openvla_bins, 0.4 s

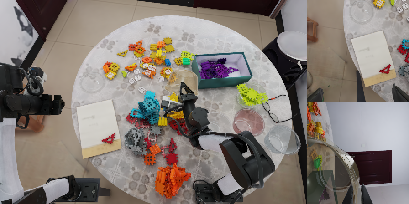R 128 -72 838, -19 -91 36, 5 -38 -93, 9. L -368 7 672, 0 -1 100, 100 1 0, 92. Camera 927, 2 -44 -90

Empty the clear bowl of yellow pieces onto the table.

130 112 116 130 127 128 0 128 128 128 128 128 128 255
